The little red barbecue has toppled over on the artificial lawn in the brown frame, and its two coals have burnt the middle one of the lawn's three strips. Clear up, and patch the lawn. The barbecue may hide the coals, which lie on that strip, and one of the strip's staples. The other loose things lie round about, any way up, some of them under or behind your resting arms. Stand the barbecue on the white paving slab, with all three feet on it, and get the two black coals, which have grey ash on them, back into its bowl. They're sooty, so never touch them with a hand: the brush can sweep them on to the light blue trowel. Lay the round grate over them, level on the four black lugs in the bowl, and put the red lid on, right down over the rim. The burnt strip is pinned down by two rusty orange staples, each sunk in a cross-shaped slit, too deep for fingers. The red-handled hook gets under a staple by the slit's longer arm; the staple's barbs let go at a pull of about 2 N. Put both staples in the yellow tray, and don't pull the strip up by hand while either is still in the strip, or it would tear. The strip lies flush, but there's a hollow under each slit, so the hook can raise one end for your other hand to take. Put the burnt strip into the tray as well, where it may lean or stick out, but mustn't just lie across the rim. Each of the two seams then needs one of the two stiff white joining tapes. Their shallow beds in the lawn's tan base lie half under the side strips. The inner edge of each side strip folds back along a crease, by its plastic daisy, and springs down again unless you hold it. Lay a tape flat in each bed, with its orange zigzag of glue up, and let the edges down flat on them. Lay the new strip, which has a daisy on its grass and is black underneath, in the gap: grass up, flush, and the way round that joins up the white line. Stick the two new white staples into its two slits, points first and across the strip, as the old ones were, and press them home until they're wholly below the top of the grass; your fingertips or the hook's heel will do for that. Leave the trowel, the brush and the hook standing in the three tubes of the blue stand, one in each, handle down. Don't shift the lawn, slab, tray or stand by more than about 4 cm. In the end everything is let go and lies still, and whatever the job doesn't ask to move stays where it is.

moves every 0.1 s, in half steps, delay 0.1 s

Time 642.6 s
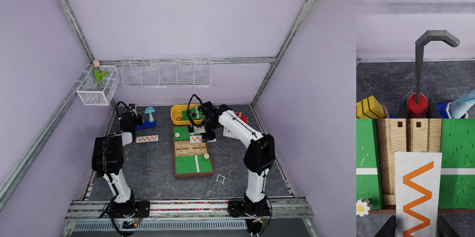C550 R535689363475597500495499600045 L431686413501531595600500499020

R485490496499496506490 L510478508516502499490
R486490497499496506490 L510484508513502498490
R486490497499496506490 L510482508513502498490
R487490499 L510476508516502499490
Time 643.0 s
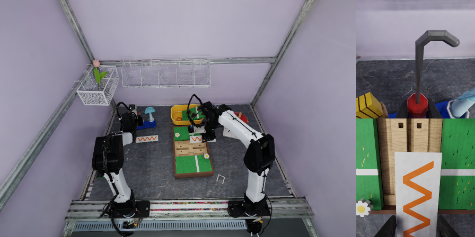C550 R535689363475597500494499600045 L431688413501532595600500499020

R487490499 L510470508516502499490
R489490498 L510468508516502499490
R489490498 L510468508516502499490
R489490498 L510468508516502499490
R489490498 L510468508516502499490
R490490500 L510468508516502499490
R490490500 L510468508516502499490
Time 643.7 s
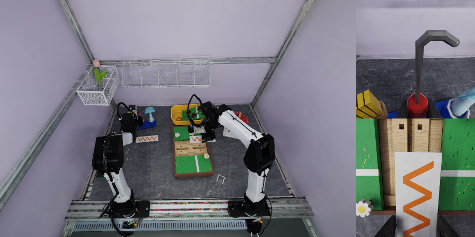C550 R534688363474597500494499600045 L431689413501532595600500499020

R493494500 L510470508516502499490
R496500498 L507472507514500500490
L504478507512500499490
L501482504509500499490
